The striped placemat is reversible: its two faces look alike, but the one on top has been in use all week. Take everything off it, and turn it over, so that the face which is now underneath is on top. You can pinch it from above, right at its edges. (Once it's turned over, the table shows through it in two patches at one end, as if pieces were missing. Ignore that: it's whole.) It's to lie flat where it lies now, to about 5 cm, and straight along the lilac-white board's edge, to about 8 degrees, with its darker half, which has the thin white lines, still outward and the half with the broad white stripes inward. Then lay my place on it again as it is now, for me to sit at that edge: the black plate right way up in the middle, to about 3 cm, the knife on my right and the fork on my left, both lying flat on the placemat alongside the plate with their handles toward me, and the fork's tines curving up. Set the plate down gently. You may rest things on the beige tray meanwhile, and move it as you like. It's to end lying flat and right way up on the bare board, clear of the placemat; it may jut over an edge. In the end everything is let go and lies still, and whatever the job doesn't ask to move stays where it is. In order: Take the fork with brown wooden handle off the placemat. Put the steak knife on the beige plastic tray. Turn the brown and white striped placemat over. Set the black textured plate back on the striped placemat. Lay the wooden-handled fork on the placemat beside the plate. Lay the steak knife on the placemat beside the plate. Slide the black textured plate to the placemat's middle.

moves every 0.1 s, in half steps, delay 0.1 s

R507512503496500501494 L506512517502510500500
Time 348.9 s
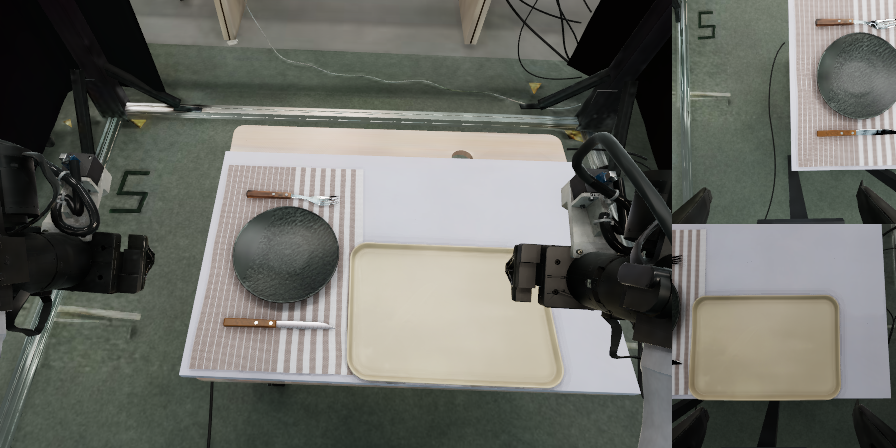C561 R564624306503587548600500494092 L428625313503589545600501492092

R513526505492500500494 L512526534504520501500
R525548509486500501487 L525552564508538500490
R536562512482500500489 L537570582510554500490
R547578516477498499480 L549586597510570498486
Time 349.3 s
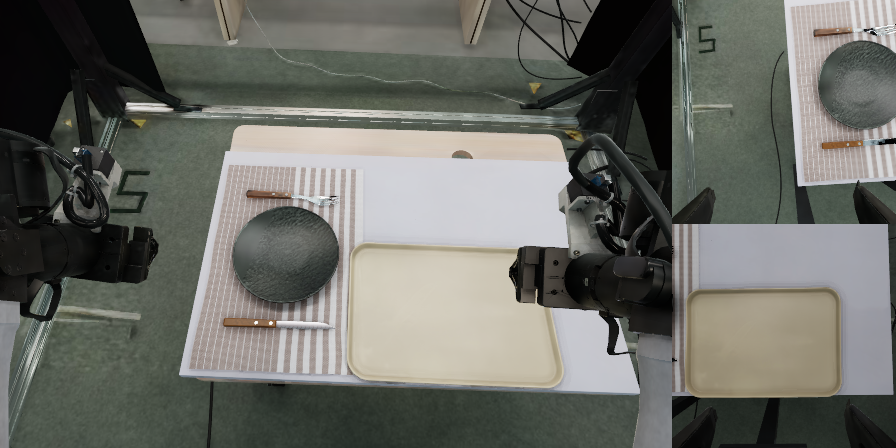C561 R566629307502590543600501493079 L428630321505587549599503484085

R551588517473496500485 L559592603512580499490
R555596518471496499478 L566596608514586499486
R557600518469496499484 L569594605514590499491
R559600517469496499477 L569592605516590498487
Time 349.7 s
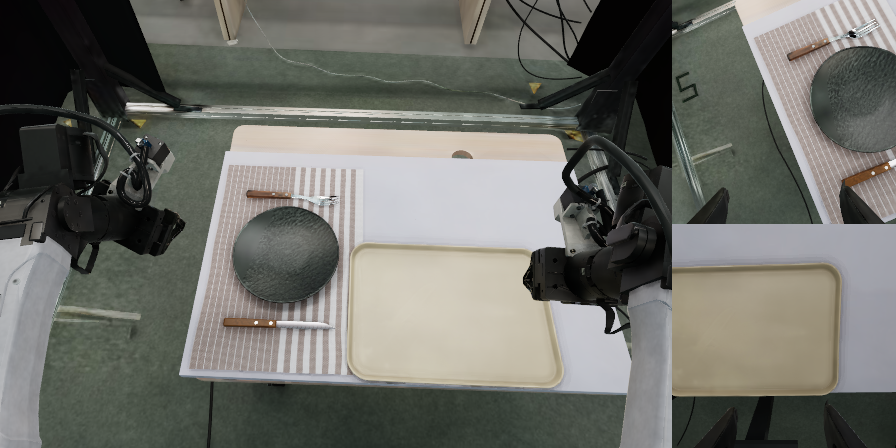C561 R573644310500596528600502493050 L433645340521584550587506452068

R563602514469496499484 L568586609520592497491
R560602513471496499471 L568570616528592496487
R558604511471496499478 L569562620532592495491
R547602510475496498490 L568562618532590495483
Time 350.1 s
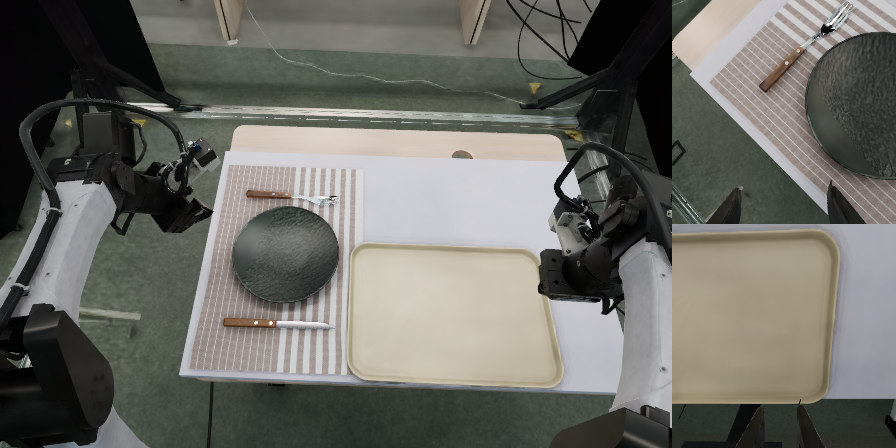C561 R583661313499599511600502493013 L440664359540583539560508421051

R541602507479496499500 L569566613531588493487
R529588501485496499500 L565562588525574492494
R522576497491498498500 L563556568521562491500
R513556495 L557538540515542492500
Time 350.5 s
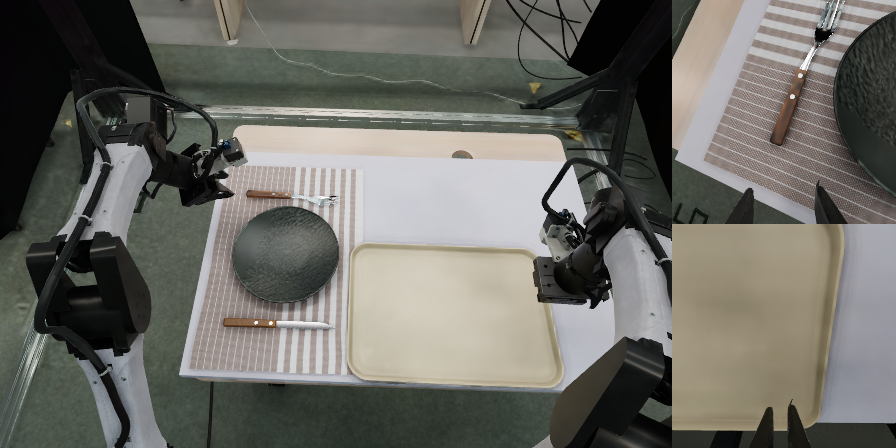C561 R588677314499600501600501494008 L448679376554580526526513404037

R509542496 L551526525510528491500
R507526496 L537510508506516492500
R507516496 L526498504506510490500
R506510499 L517494504504506491500
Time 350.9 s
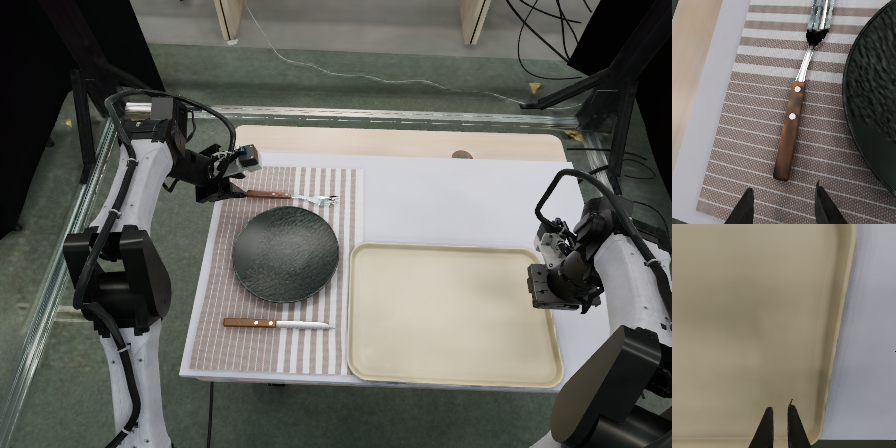C561 R588683314500600500600500494008 L453685379557579521514516402037

R508508498 L515494503504506491500
R508508500 L515494503504506491500
R508508498 L515494503504506491500
R506508499 L511496504503504493500
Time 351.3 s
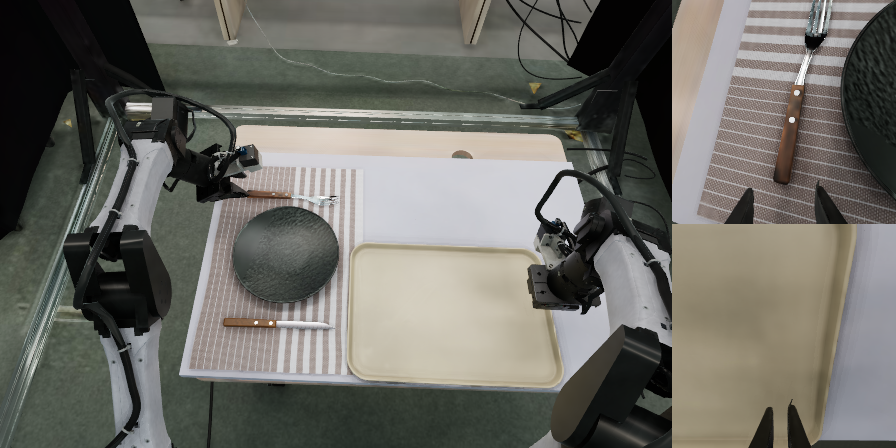C561 R589683314500600500600500494008 L454684379558578521513516402037

R504506499 L509498504
L505500503
hold
hold
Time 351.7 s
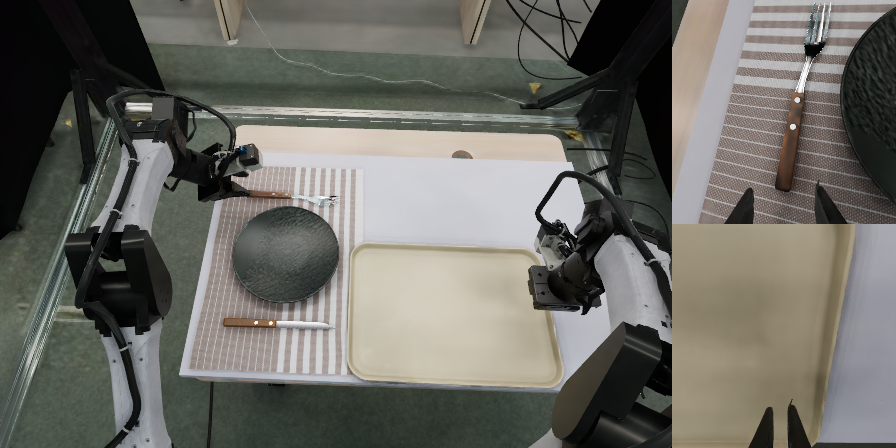C561 R589684314500600499600500495008 L455684380561577521512517402037

hold
hold
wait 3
R500520502 L517510502496498501500
R501540506 L531516503494498501500
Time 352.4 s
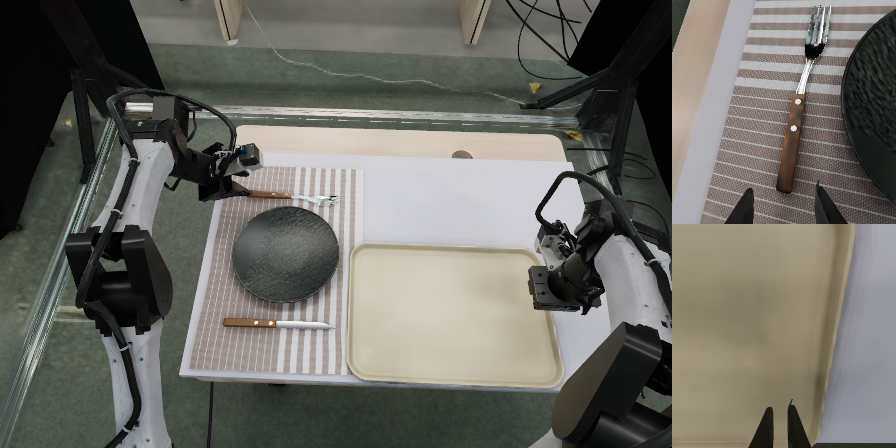C561 R589685314500600500600500495008 L455684380561576521512517402037

R500552502 L550526505490498500500
R498550499 L558530509488494501500
R503536497 L545532508488492501500
R512524497 L528532506488492503500
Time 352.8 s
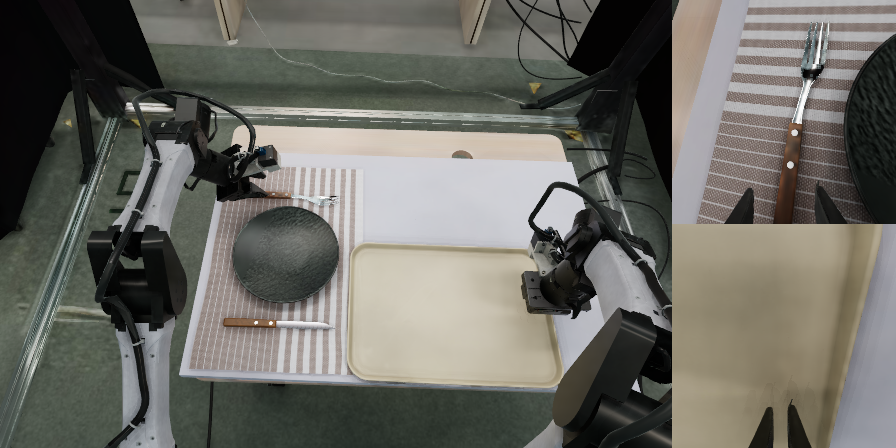C561 R590693315500600500600500495008 L465688381562576517510514401037

R536510496 L510532506490492502500
R556502495 L499532506491492504500
R576496499 L495534503491492504500
R584488507 L494534499491494504500
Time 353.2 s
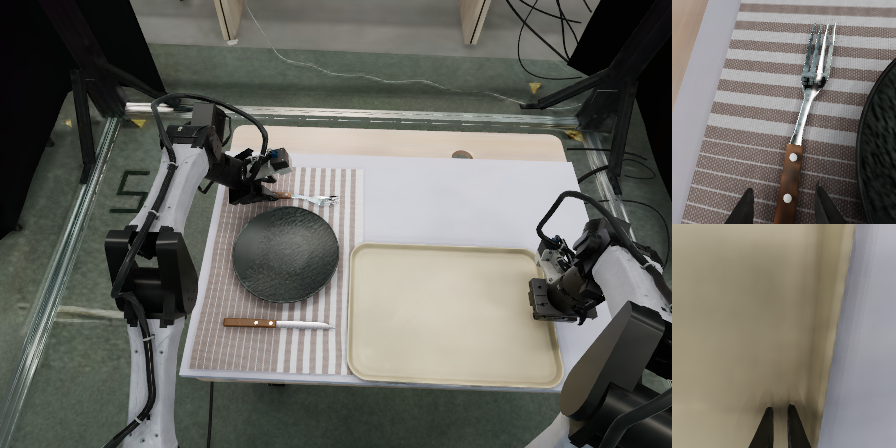C561 R596697313499600498600501493008 L468693382562577515511510401037

R586488507503494497500 L494524499493494504500
R588488506503494497500 L494512499497494503500
R587488504501494498500 L494504501497496503500
R588488506501494498500 L493506497497496503500
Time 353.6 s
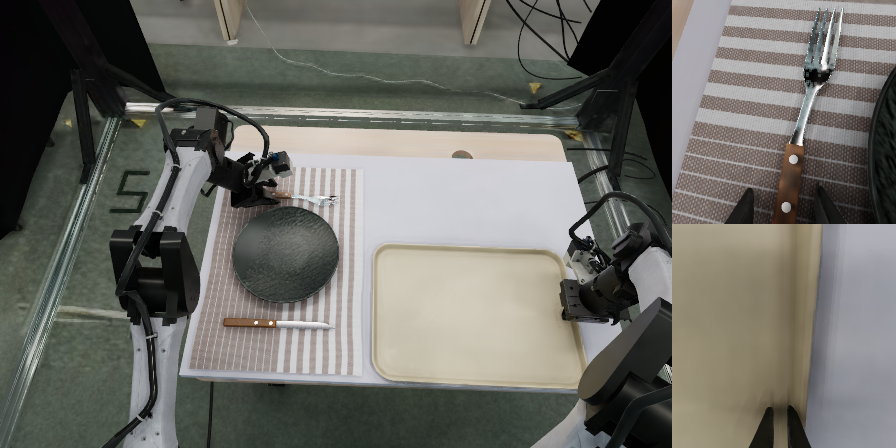C561 R609697312499600499600501493007 L468696382562577514512508401037

R579488506503494497500 L493504497497496505500
R569488507503494495500 L493506497497496505500
R543488507503496497500 L493504497497496503494
R525488509 L493504497497496503494
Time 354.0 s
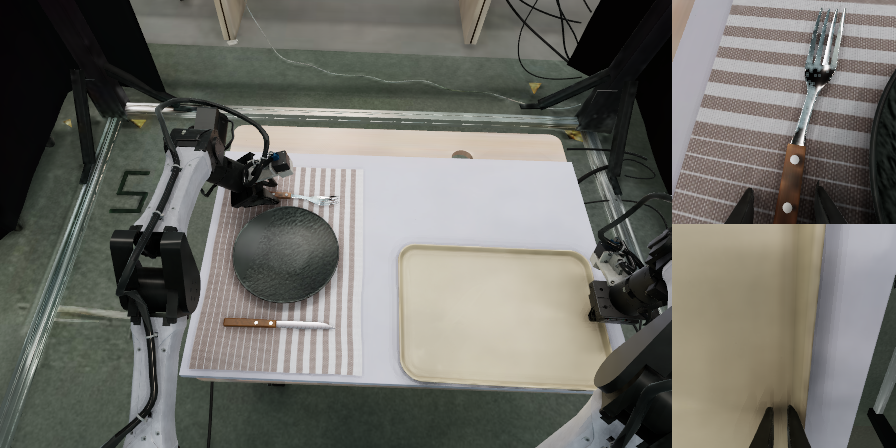C561 R621697312499600499600501494007 L468696382562577514512508401036

R512488509 L493504497499498504488
R510488510 L493504497499498504488
R510488510 L494504499501500504488
R510488510 L492502502501500504488
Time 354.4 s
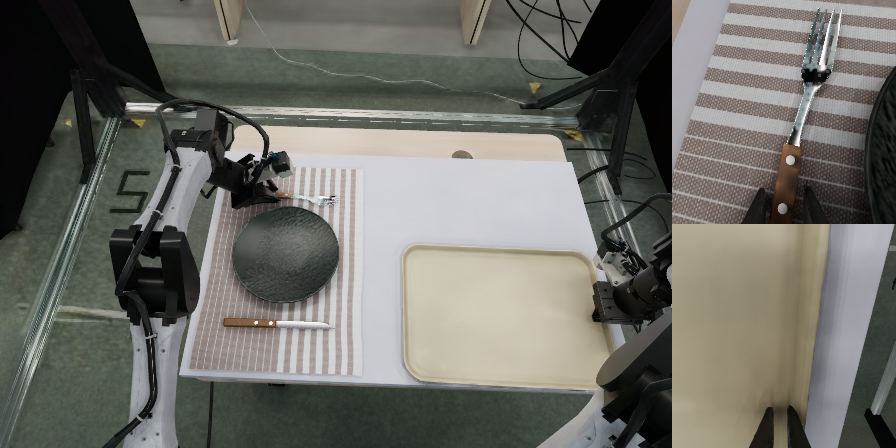C561 R622697312499600499600501495007 L468696381562577513513506401020

R508490508 L495502503501500504490
R505492505 L495500503503500503492
R502496501 L495500503503500503495
L494500501501500504495
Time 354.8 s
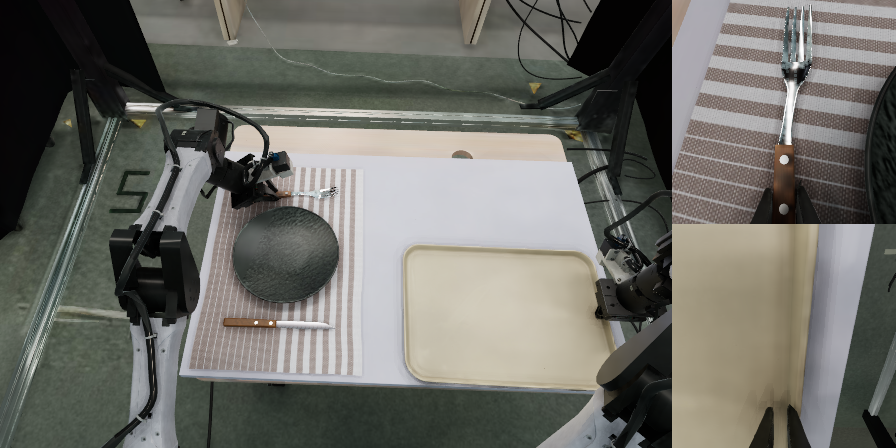C561 R623695313500600500600500495007 L468696381562577513513506401014

R496480501 L496502499500500502504
R490464500 L496500501
R482442504
R479424507
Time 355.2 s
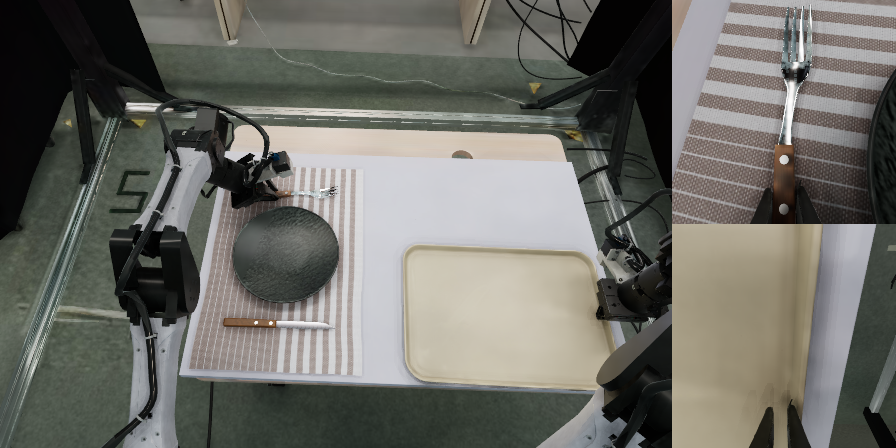C561 R622694311498600498600502495007 L468696381562577513513506401014

R482418512506500492500
R486418518508500490500
R488434519508500490500
R490454517508500492500
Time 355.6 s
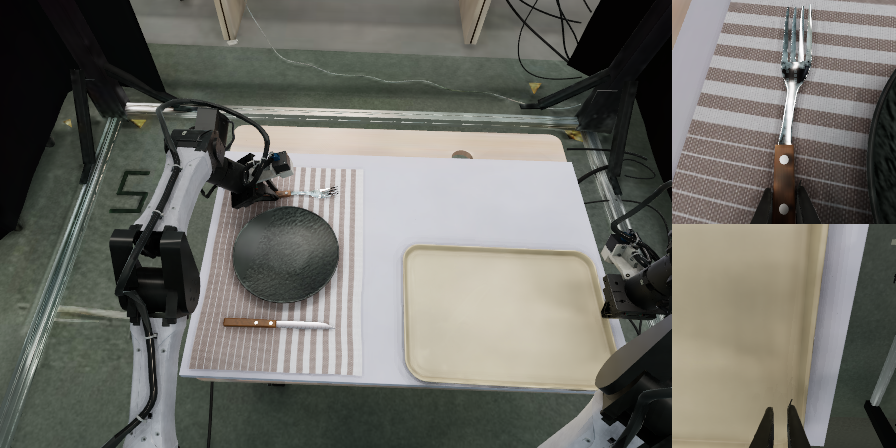C561 R620686311497600496600503495007 L468696381562577514513507401014

R491468512507500494500
R490470510507500494500
R490470510505500495500
R490470509505500495500
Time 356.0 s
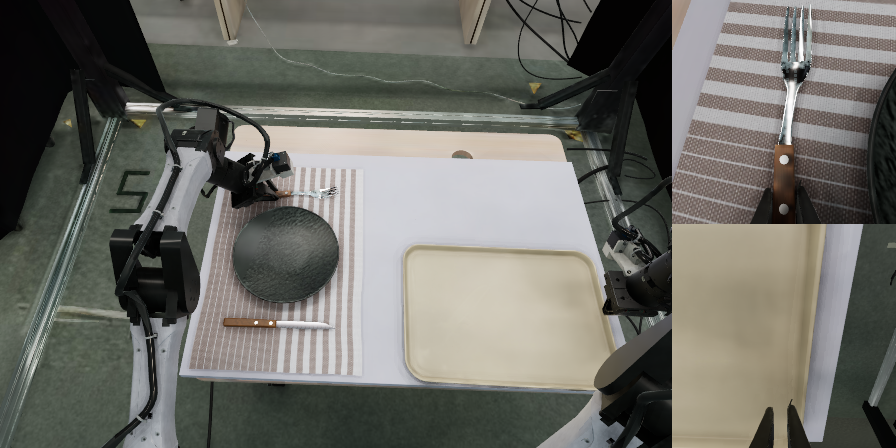C561 R620685311498600497600502495007 L468696381562578514513507401014

R492474508505500495500
R493482506
R496494501
R495504497
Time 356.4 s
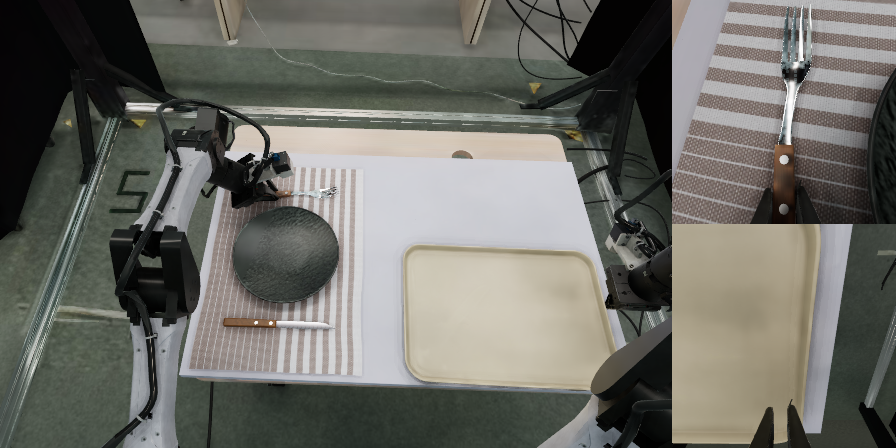C561 R619681313501600500600499495007 L468696381562578514513507401014

R498508499
R498508499
R497508497
R497508497
R497508497
R497506497
R497506497
R498506499
R477506497500494502500 L500482502504500501500
R454504498500486502500 L499466504508500500500
R420496500503476503500 L499438504515500501500
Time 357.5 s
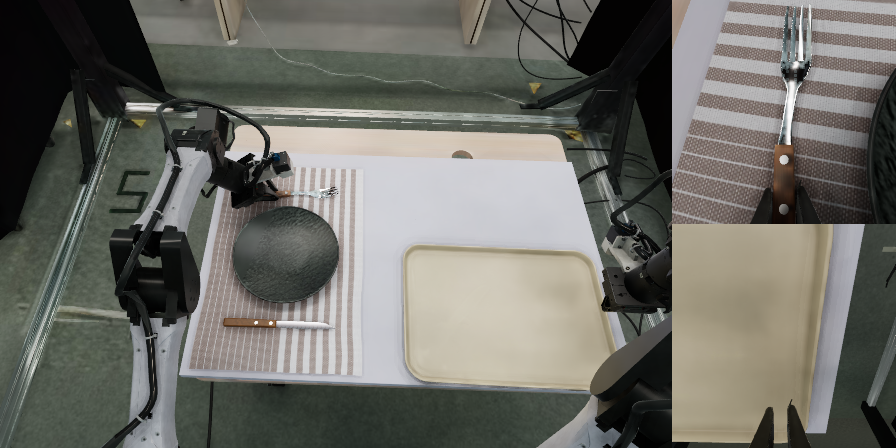C561 R617683311499600497600501496007 L468696381561578514513507401014

R399480509510466500500 L502408508522500499500
R377474510513458501505 L507388503521502495500
R361476510513452503505 L514374497521502491500
R352482508514450507505 L518372479513504487500
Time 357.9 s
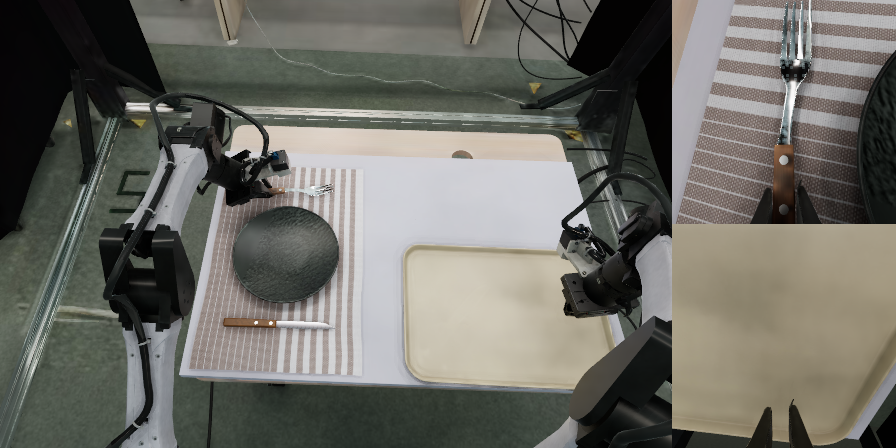C561 R599682311499600497599502514010 L465691381555581518514513402014

R350486508512450507500 L518380463505504485500
R349488506512452509500 L518398463500504484500
R348488508512452509500 L520412471500504484500
R348490507512454509505 L521430485504504483500
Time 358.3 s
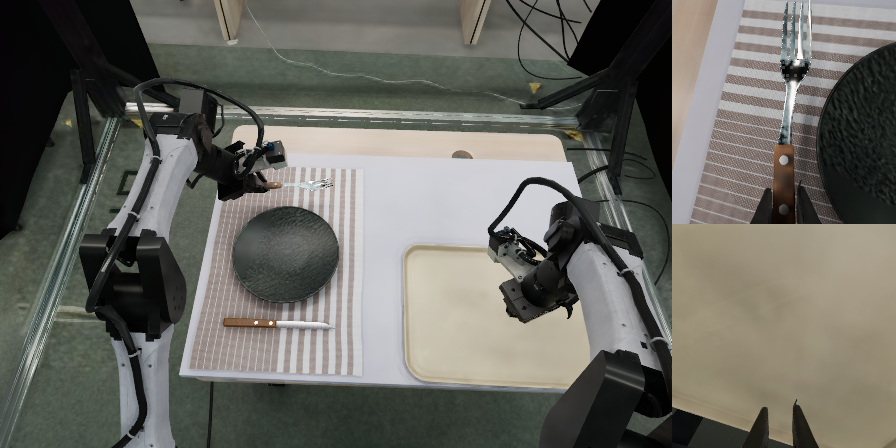C561 R573681310497600500591503541014 L465680375554582517514510402014

R348488507510454510505 L522438497509504484500
R347490505511456512505 L523438503510504483500
R347490505509458512500 L523438503510504483500
R347490503509460512500 L522438505512504483500
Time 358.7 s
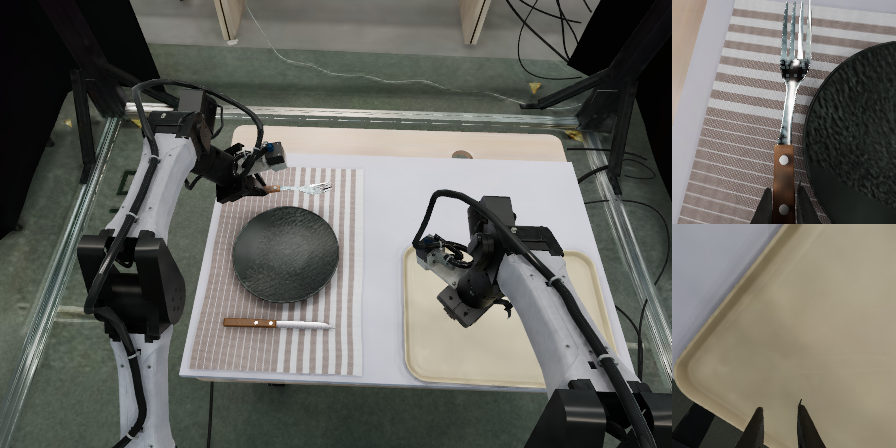C561 R547680311494600502575503567020 L465679373554583514514507401014

R345490503507460513500 L522438507512504483500
R345490505507460513505 L522440507512504483500
R344488509507460513505 L522452505511504485500
R340488519509460512505 L516472500506502488500
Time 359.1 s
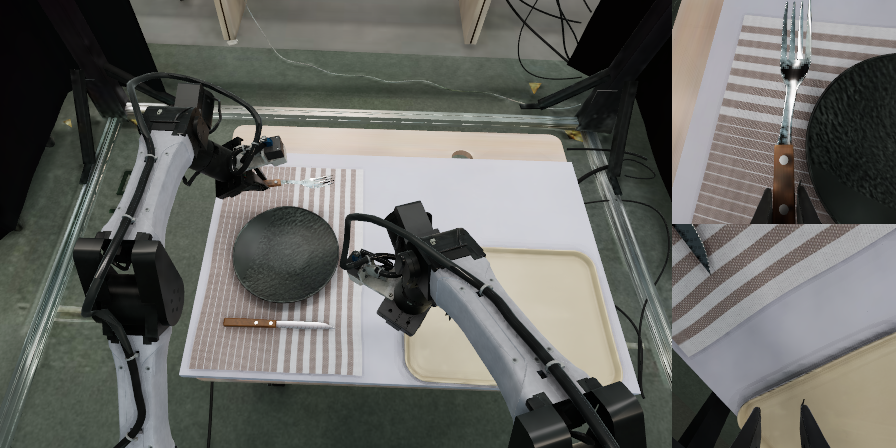C561 R522680309490600502554504584024 L466674374557581517514511402014

R338490517507460513500 L510492500500502492500
R337490515507458513500 L503506497
R337492515505458513500 L501512498
R343494514505460511505 L500514500
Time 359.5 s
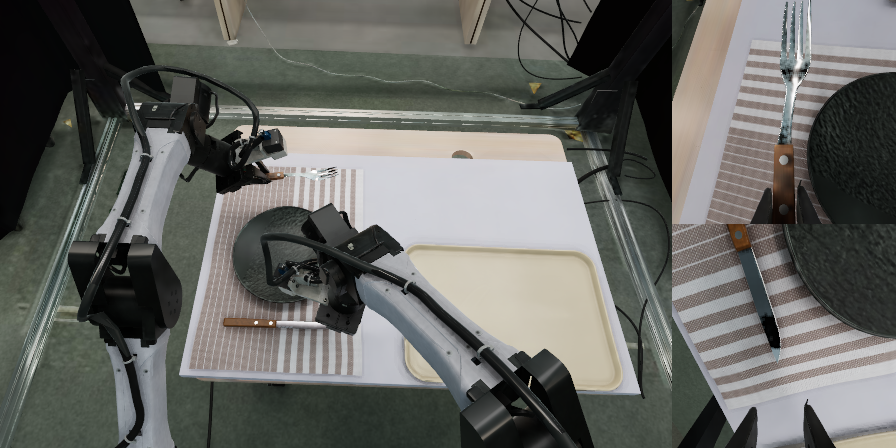C561 R497679309487599503530502595028 L467669374561577519513513402014

R348498510503460512505 L500516500
R375510508502466510500 L498516500
R397520507502472508500 L498518500
R430528506499484506500 L498518500
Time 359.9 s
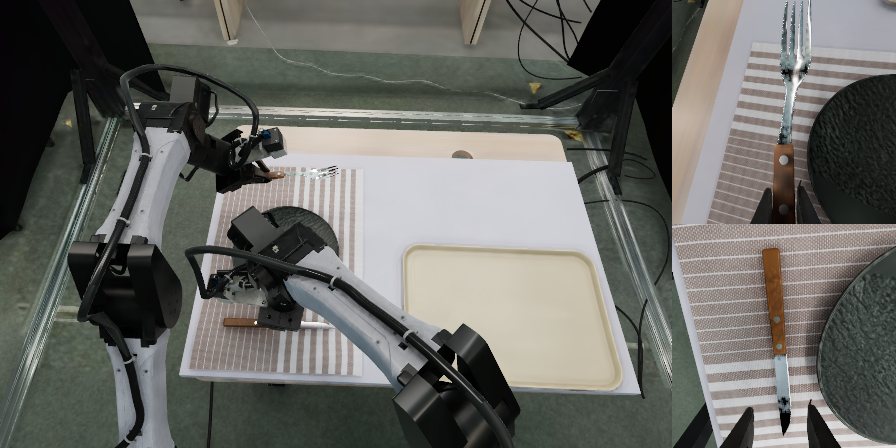C561 R474680310483598502511500599032 L468669374561577519513514402014

R446530508499490504500 L498518500
R463518511499494506500 L500518500
R472508513499496506500 L500512500
R478498511502498508500 L498506499
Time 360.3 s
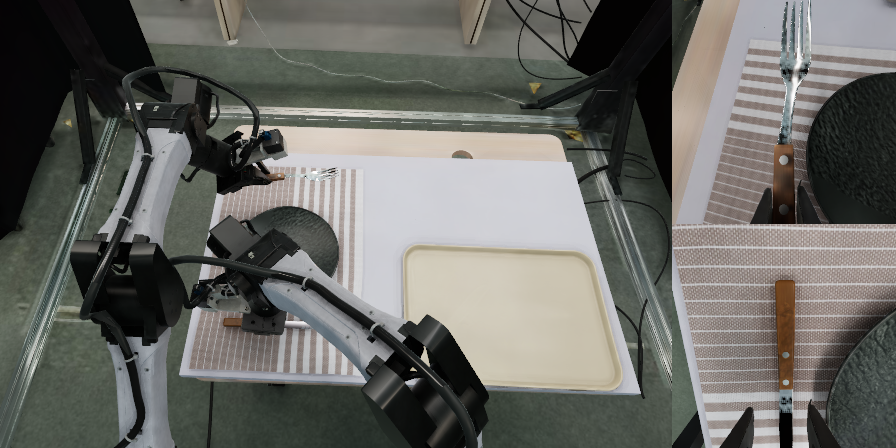C561 R469685310484599500506501600032 L468670374561577518513512402014

R478498511502498508500
R480498511499498506500
R483498508499498506500
R485500506
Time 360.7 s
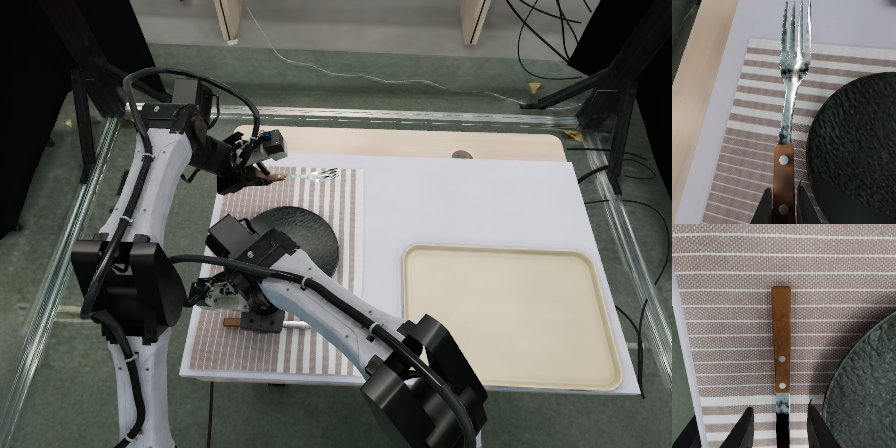C561 R467685310482598501506500600032 L468671374561577517513512402014

R490502502
R495502503
R497500503
hold
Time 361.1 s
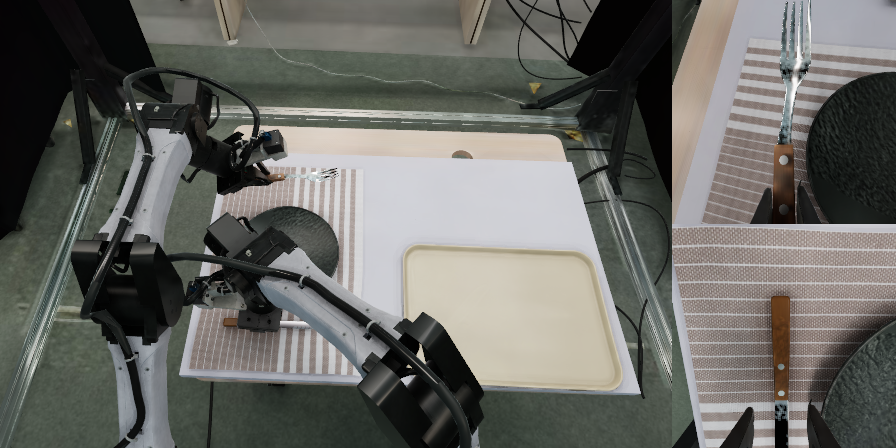C561 R466685311481598500505501600032 L468671374561577517513512402014

hold
hold
hold
hold
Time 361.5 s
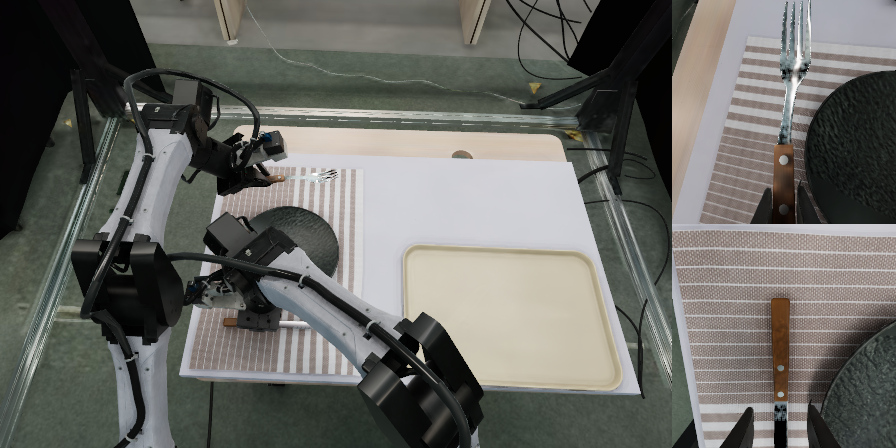C561 R466685311480598500505501600032 L467671374561578517513511402014

hold
R496512501
R492526500
R493538496
R495546489
R498552482494498493500
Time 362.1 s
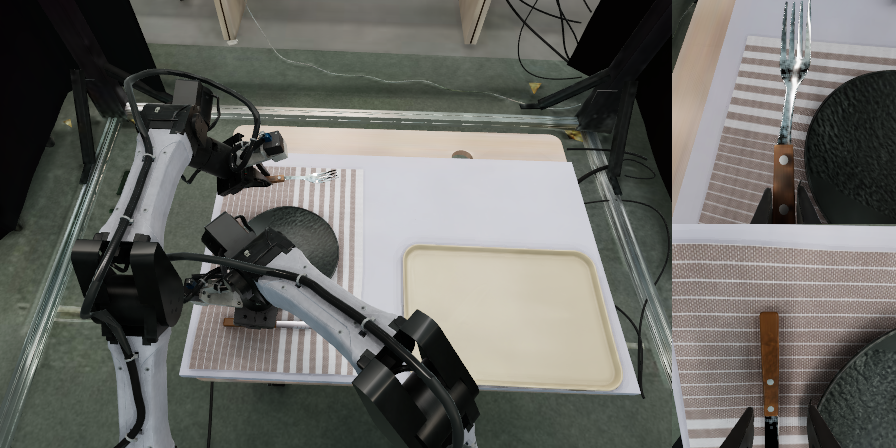C561 R463687313478597503505498600032 L467672374561578517513511402014

R501558479494498491500
R503560479494500491500
R505558478494500493500
R510542479494502493500
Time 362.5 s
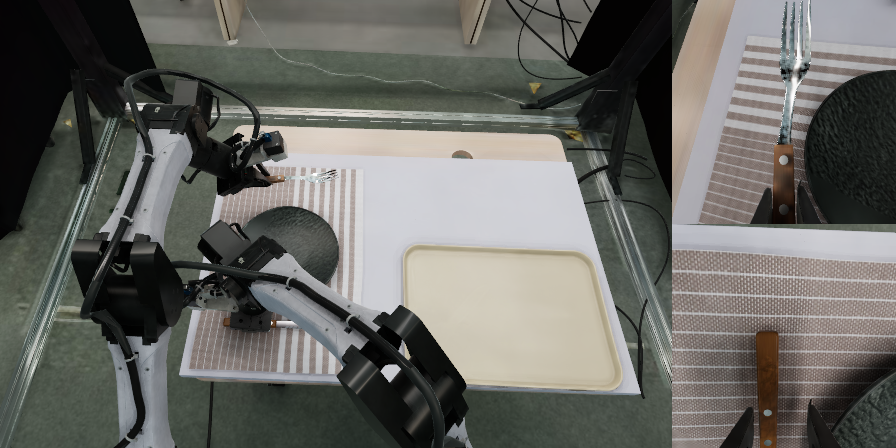C561 R460693313477597503503498600032 L467672374561578517513511402014

R513530478494502491500
R514522480494502493500
R514520482494502493500
R514520482494502493500
R514520482494502493500
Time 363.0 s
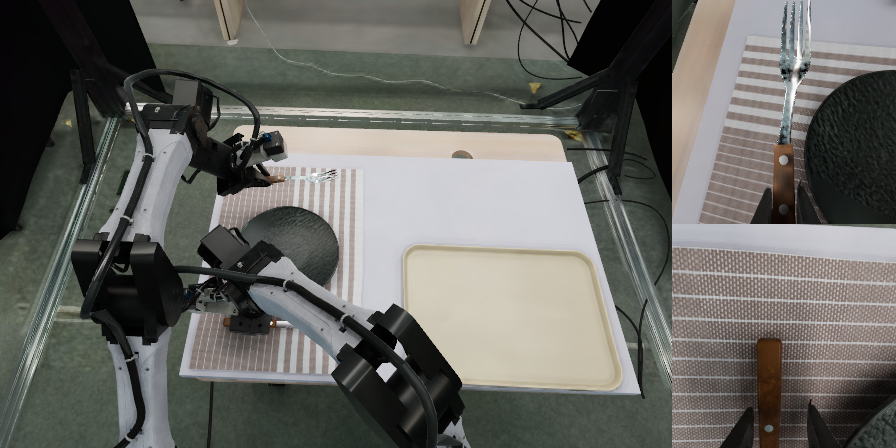C561 R460695312478597502502498600032 L467672374561578517513511402014

R513516485494502493494
R508510490497502497494
R505506495499502496488
R505502497500502498488
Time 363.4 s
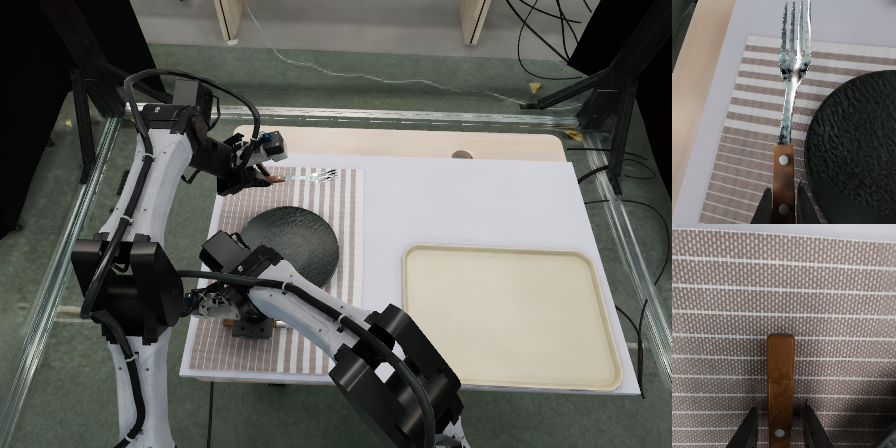C561 R461697311479598501503500600025 L467672374561578517513511402014

R506502501500500498488
R507502503501500498490
R507502503501500498491
R507502503501500498492
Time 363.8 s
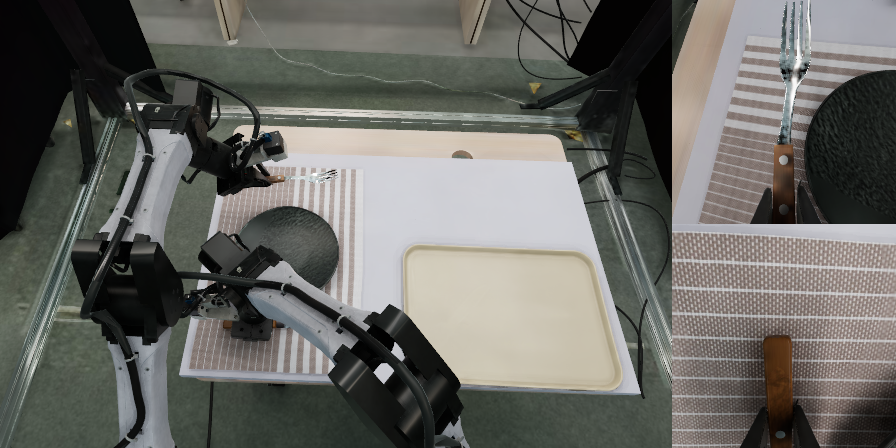C561 R461697310479598500503501600015 L467672374561578517513511402014

R507502503500500498495
R504502501500500498504
hold
hold
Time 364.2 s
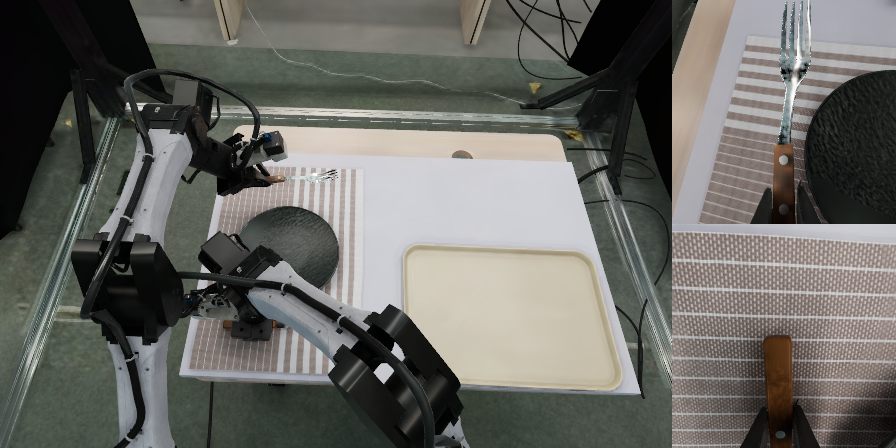C561 R461697310479598500503501600015 L467672374561578517513511402014

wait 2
R502478501
R500454502
R505426503
R497398513508500508500
R499390523512500516500 L524502498502496500500
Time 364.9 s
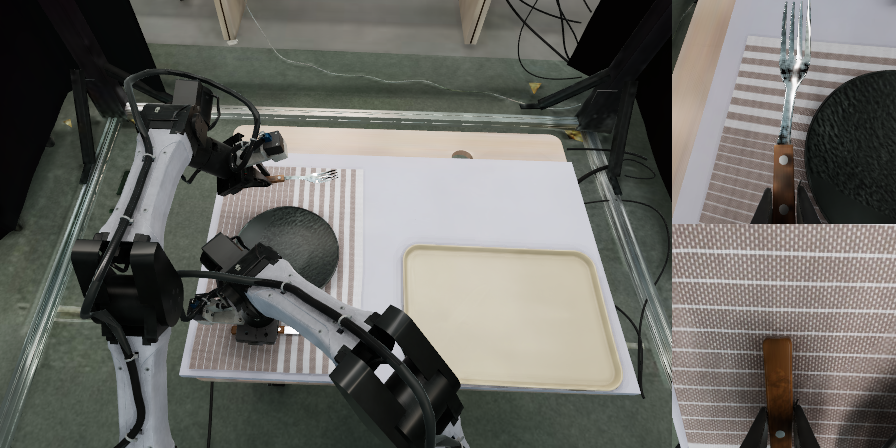C561 R466696307487599495504505600015 L467672374561578517513511402014

R508384527515500519500 L545504498502494501500
R537396526515502521500 L584504491500486500500
R560414521515502519500 L618502487498482500500
R602438505509502514500 L641504480494474501500
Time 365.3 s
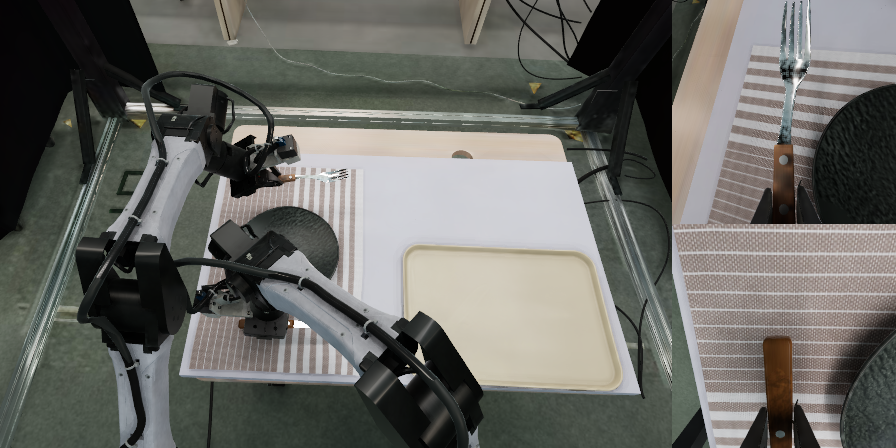C561 R472686307487599497505504600015 L476673375560577523514518403014

R622454503509500514500 L645510481492468502500
R637460499509500514500 L642518484492464502500
R638458501510498516500 L639520488492460502500
R635460499510496516500 L634522492492458502500
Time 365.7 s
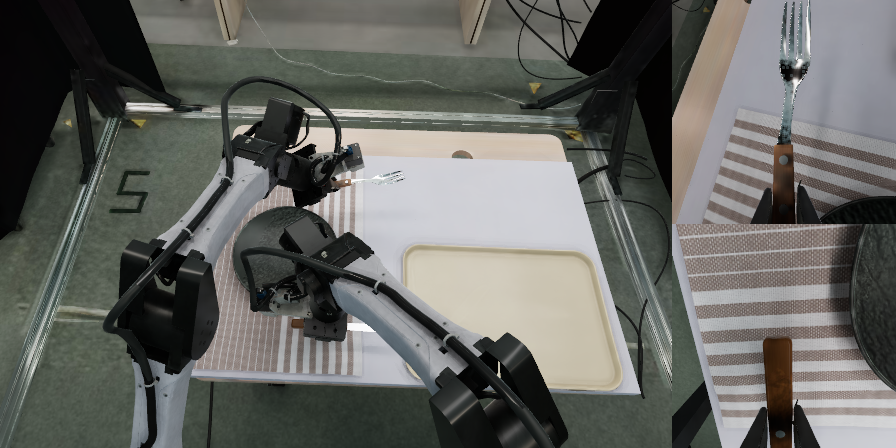C561 R497684306487599497511504599015 L503674372558576530521521405014

R635464499510494516500 L635526498495458503500
R637468497510492516500 L621536507495460503500
R637470497511492514500 L604554513493462504500
R636472495511490514500 L570574517488466503500
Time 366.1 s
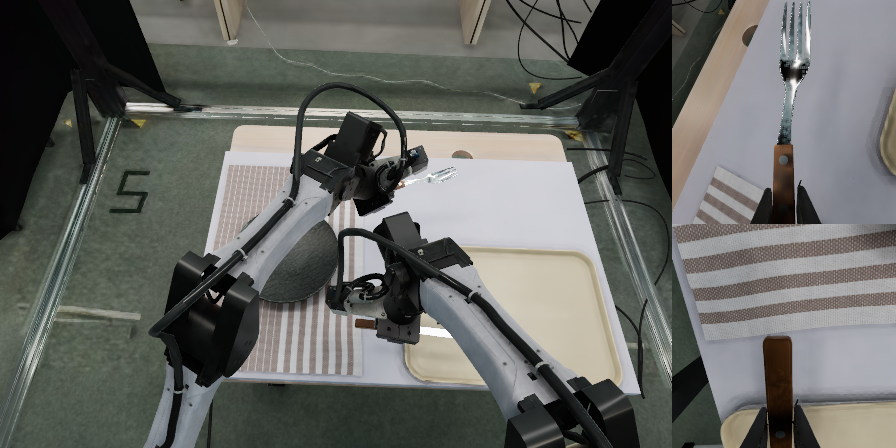C561 R524683305485599498516504599015 L528672369555574538533523408014

R637472497513488511500 L547582516486472501500
R623476500513486511500 L522592513482478500500
R609480501515486511500 L507598513477482499500
R577492505516486509500 L502598508477488497500
